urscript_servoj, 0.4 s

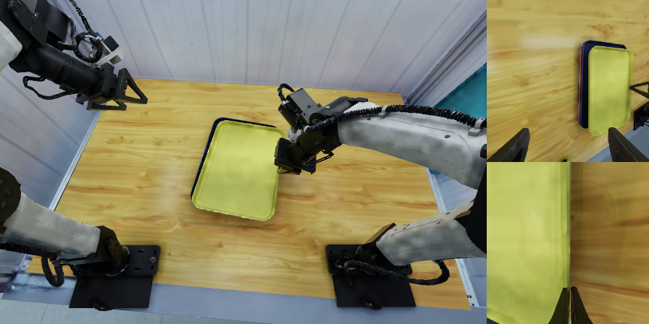R joints 34 91 57 -46 -14 49, 223 -105 63, -1 30 -95, -22 -93 -29, 3. L joints 6 95 91 -79 31 11, 326 260 214, 18 -51 -84, -17 -86 48, 76. Camera -33 0 615, 45 0 -89, 0 -100 0
servoj([0.6019, 1.5850, 0.9909, -0.8077, -0.2525, 0.8480]) # right
rq_move(246) # right
servoj([0.1122, 1.6498, 1.5961, -1.3791, 0.5458, 0.2004]) # left
rq_move(49) # left

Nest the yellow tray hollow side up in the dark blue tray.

servoj([0.6128, 1.5753, 0.9958, -0.7323, -0.2441, 0.8575]) # right
rq_move(255) # right
rq_move(48) # left
